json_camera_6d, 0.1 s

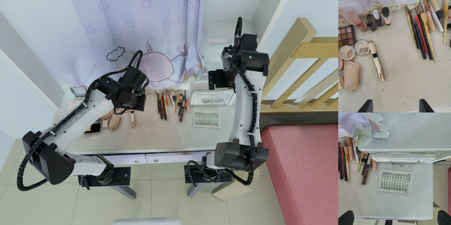R 210 -115 698, -4 5 100, 100 -4 4, 94. L -140 -40 760, 6 8 100, 99 14 -7, 52. Camera 835, 1 -52 -85
{"right": {"position": [0.210, -0.115, 0.698], "rotation": [-0.041, -0.998, 0.050, 0.998, -0.039, 0.039], "gripper": 0.094}, "left": {"position": [-0.140, -0.040, 0.760], "rotation": [0.144, -0.987, 0.069, 0.988, 0.140, -0.066], "gripper": 0.052}}

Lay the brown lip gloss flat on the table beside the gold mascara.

{"right": {"position": [0.210, -0.115, 0.698], "rotation": [-0.041, -0.998, 0.050, 0.998, -0.039, 0.039], "gripper": 0.094}, "left": {"position": [-0.116, -0.036, 0.774], "rotation": [0.116, -0.992, 0.043, 0.992, 0.113, -0.055], "gripper": 0.042}}
